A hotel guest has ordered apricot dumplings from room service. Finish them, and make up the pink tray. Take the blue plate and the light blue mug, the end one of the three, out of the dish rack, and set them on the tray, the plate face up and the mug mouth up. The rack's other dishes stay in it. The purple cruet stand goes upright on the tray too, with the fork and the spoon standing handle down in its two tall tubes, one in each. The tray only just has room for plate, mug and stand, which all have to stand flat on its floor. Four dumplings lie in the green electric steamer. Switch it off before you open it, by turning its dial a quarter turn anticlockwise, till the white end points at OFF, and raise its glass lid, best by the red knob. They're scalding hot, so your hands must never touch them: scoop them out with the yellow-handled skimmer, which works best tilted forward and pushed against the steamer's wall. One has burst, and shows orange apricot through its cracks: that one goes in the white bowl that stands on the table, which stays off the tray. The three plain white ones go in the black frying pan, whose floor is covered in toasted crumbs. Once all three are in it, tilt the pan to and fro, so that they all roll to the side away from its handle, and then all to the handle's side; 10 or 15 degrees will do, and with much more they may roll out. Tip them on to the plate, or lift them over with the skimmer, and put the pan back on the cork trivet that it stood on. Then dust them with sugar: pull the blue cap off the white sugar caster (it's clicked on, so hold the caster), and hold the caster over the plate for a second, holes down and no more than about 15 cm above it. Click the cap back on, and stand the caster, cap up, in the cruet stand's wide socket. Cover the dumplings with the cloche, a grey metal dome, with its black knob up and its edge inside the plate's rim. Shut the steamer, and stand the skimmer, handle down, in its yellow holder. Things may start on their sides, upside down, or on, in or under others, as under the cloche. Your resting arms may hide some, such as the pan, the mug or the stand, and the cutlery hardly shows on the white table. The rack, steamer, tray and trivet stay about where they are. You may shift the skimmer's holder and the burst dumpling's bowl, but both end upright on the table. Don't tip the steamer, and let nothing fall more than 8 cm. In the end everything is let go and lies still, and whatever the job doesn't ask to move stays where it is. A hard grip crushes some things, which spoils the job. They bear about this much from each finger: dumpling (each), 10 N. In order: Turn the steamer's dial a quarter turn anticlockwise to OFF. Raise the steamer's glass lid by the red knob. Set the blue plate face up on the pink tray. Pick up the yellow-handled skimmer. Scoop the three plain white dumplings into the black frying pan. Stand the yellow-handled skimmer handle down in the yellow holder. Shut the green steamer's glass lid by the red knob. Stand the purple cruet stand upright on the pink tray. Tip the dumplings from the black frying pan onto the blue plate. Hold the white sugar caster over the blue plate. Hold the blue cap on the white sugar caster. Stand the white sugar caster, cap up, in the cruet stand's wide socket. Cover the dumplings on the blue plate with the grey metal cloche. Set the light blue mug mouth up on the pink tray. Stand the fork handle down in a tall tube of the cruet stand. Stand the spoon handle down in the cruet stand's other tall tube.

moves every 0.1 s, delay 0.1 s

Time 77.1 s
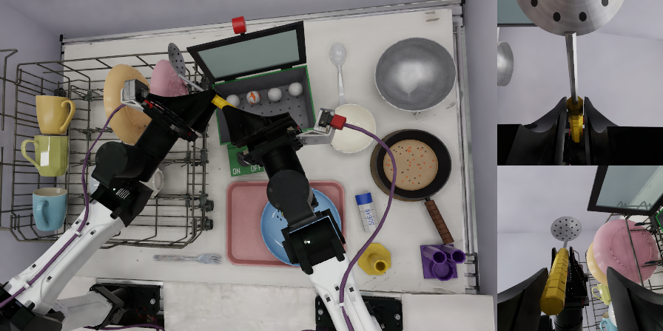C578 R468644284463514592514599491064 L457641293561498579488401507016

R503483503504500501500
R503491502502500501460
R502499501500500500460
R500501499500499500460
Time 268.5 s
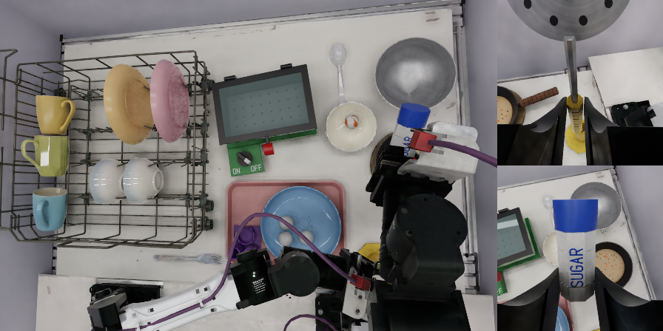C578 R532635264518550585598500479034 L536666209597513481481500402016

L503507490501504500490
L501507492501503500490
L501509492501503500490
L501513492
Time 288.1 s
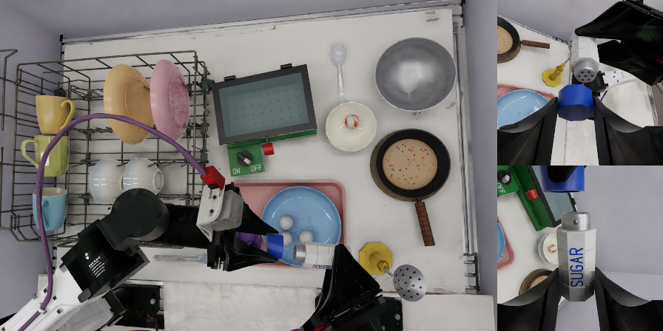C578 R506634225450536579527420553034 L486631228596525489503449414036

R502516501495499499490
R497517500495497499490
R495516500495497499490
R497516501495498499490
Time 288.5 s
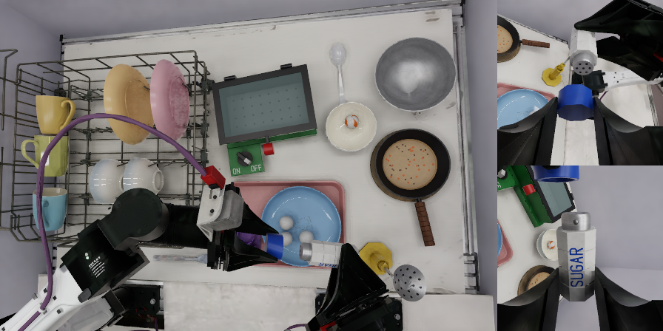C578 R507634225452536580527419552034 L486631228596525489503449414036

R497516501495498499490
R498516501495499499490
R499515501495499499490
R499510501497500500490
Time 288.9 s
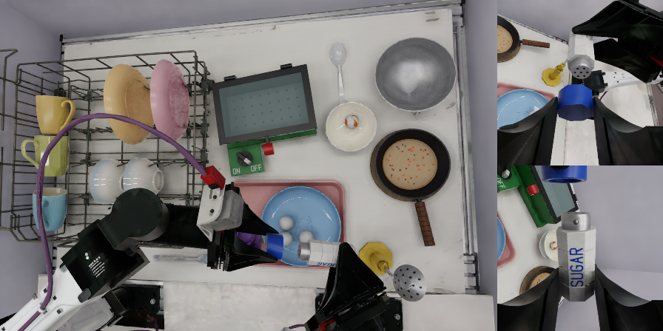C578 R507637225451538578526421555034 L486631228596525489503449414036

R499505500
hold
hold
R501498500
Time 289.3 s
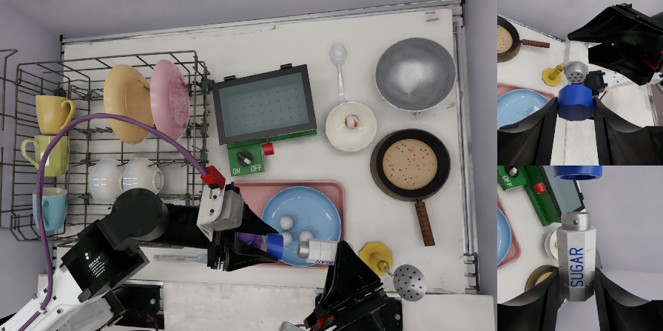C578 R506639225451540577526422557034 L486631228596525489503449414036

R501498501
R501498501
R501498501
R501498501
R501498501
R501498501
R501498501
R507501503501503495490
R513504505502507489490
R510509504502505485490
R505513502502502481490
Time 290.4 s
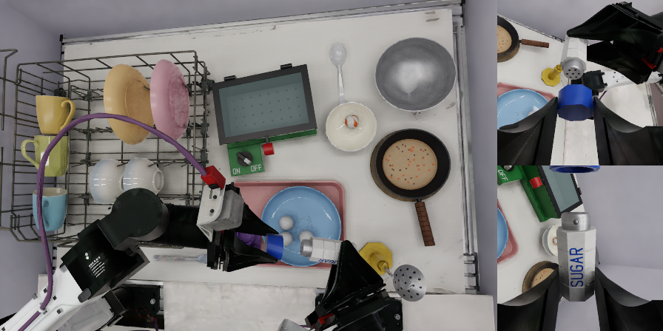C578 R507639226454541579523420555034 L486631228596525488503448414036

R505516502502501480490
R507516502503502478490
R509517502503502477490
R507518502503502475490
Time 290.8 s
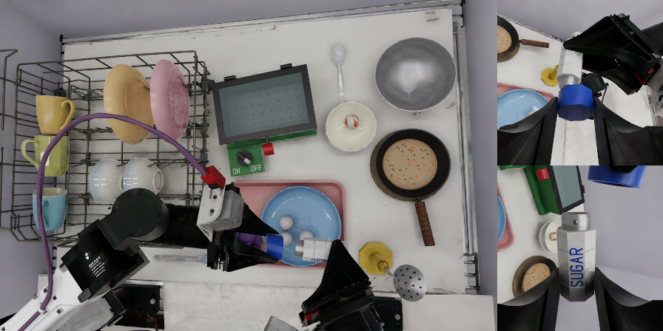C578 R505643225457546578507416554034 L486631228596525488503448414036

R506520502503501474490
R505522502503501472490
R504524503502501470490
R503524502503500469490
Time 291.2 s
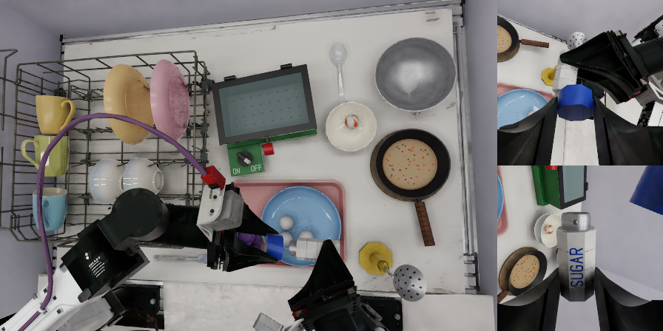C578 R502649225463552577487415551034 L486631228596525488503448414036

R501524502503499468490
R501525502504499468490
R502524502505499467490
R502523502505498467490
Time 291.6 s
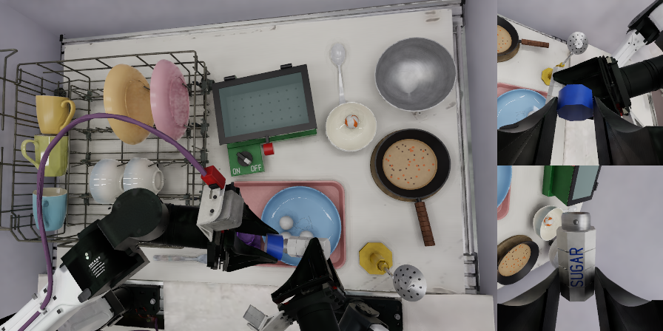C578 R498656225473559576463420548034 L486631228596525488503448414036

R502521502506498467490
R502520502506498467490
R502520501506497466490
R502520501507497465490
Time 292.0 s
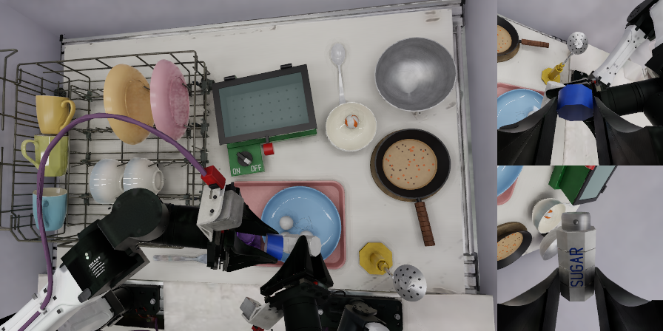C578 R494664225484562577442431544034 L486631228596525488503448414036

R503519501507496465490
R503518502508496465490
R503516502508496465490
R503514502508496465490
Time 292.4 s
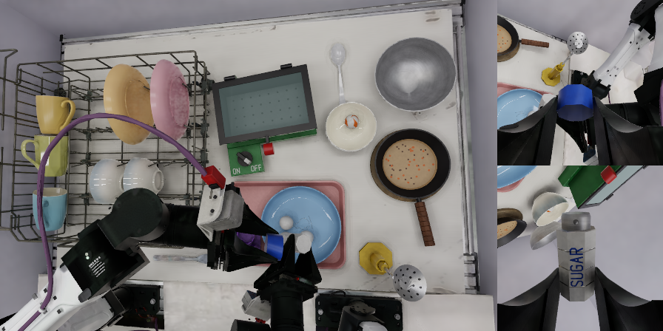C578 R490672224497563578423449539034 L486631228596525488503448414036

R502514502508495465490
R503513502508495465490
R506506502508495472490
R506503502507495474490
